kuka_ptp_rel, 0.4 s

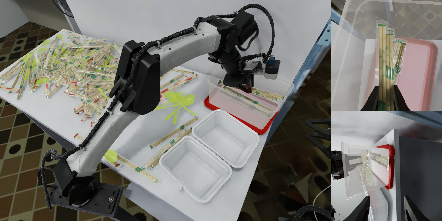R joints -30 80 21 -3 -60 22, 266 -294 72, 63 64 -44, -20 -41 -89, 49. L joints -41 149 141 -59 27 61, 392 -132 89, -3 -57 -82, -95 26 -15, 20. Camera -82 -5 583, 57 20 -80, 20 -97 -10

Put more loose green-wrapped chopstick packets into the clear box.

R: GRIP(49.8)
L: PTP_REL {A1 0.17, A2 1.16, A3 -5.07, A4 4.56, A5 0.72, A6 -0.42}
L: GRIP(15.2)
